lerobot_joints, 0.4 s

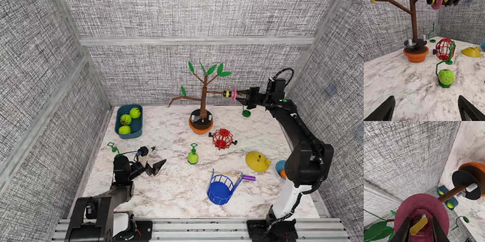R joints -1 109 101 -21 -40 92, 536 -206 298, 68 63 -37, -50 3 -86, 29. L joints 3 71 9 50 50 9, 286 187 149, 66 -74 -13, -75 -67 0, 82. Camera -123 70 887, 64 0 -77, 0 -100 -1
{"right_j1.pos": -1.1, "right_j2.pos": 109.1, "right_j3.pos": 101.3, "right_j4.pos": -21.5, "right_j5.pos": -40.3, "right_j6.pos": 91.8, "right_grip.pos": 32, "left_j1.pos": 2.6, "left_j2.pos": 70.8, "left_j3.pos": 9.2, "left_j4.pos": 50.2, "left_j5.pos": 50.0, "left_j6.pos": 8.7, "left_grip.pos": 89}

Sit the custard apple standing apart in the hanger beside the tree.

{"right_j1.pos": 0.1, "right_j2.pos": 109.4, "right_j3.pos": 101.3, "right_j4.pos": -20.2, "right_j5.pos": -38.8, "right_j6.pos": 93.1, "right_grip.pos": 0, "left_j1.pos": 2.6, "left_j2.pos": 70.8, "left_j3.pos": 9.2, "left_j4.pos": 50.2, "left_j5.pos": 50.0, "left_j6.pos": 8.7, "left_grip.pos": 88}
